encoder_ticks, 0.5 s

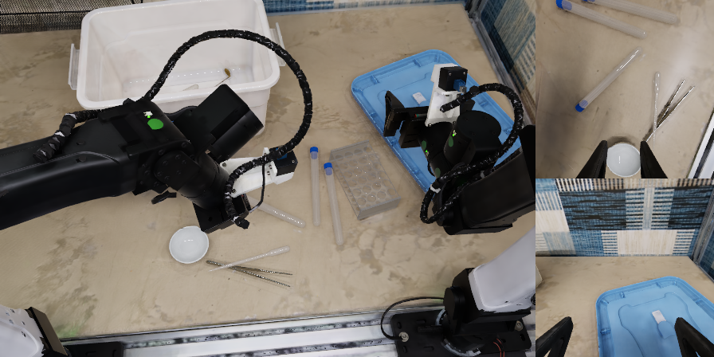R joints -2 88 12 70 -4 2, 368 -305 126, 99 4 -12, 3 -100 -3, 94. L joints -56 87 67 -50 1 20, 187 19 123, 16 -30 -94, -96 -25 -8, 30. Camera -119 -1 714, 51 -5 -86, -9 -100 0
2026,3049,2181,2850,2002,2065,94,1413,3041,2814,1484,2057,2271,30

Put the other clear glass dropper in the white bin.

2026,3049,2181,2850,2002,2065,94,1352,3045,2707,1641,2092,2211,30
